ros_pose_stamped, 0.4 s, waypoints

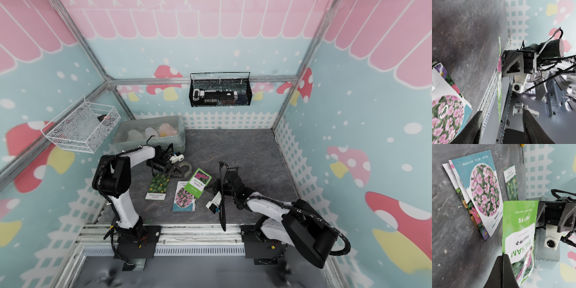R 193 -29 103, 20 88 -42, 23 38 90, 0. L 255 107 142, -31 -91 -26, -12 -23 97, 44. Camera -53 -77 797, 62 0 -78, -1 -100 0
right_pose: {position: {x: 0.1932, y: -0.0293, z: 0.1029}, orientation: {x: 0.152, y: 0.830, z: 0.536, w: 0.024}}
right_gripper: {position: 0.0000}
left_pose: {position: {x: 0.2555, y: 0.1065, z: 0.1418}, orientation: {x: 0.780, y: -0.144, z: -0.089, w: 0.603}}
left_gripper: {position: 0.0444}

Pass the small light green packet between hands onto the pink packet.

right_pose: {position: {x: 0.1918, y: -0.0252, z: 0.1033}, orientation: {x: 0.143, y: 0.830, z: 0.539, w: 0.013}}
left_pose: {position: {x: 0.2554, y: 0.1066, z: 0.1418}, orientation: {x: 0.780, y: -0.144, z: -0.089, w: 0.603}}
left_gripper: {position: 0.0454}
